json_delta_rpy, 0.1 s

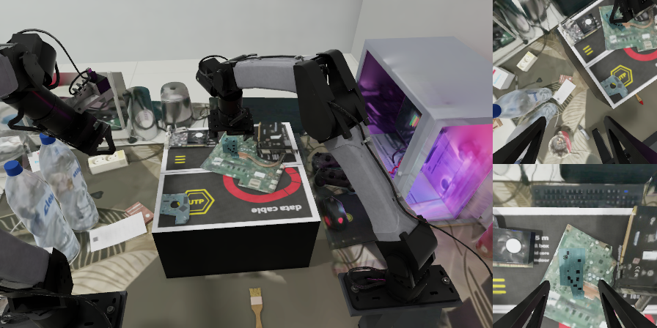R 447 -17 256, 33 0 -94, 2 -100 1, 70. L 292 274 386, 38 -26 -89, -57 -82 0, 86. Camera -266 8 820, 73 -7 -68, -9 -100 0

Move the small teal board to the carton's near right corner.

{"right": {"position": {"x": 0.3, "y": 0.3, "z": -1.6}, "grip": 0.75}, "left": {"grip": 0.94}}
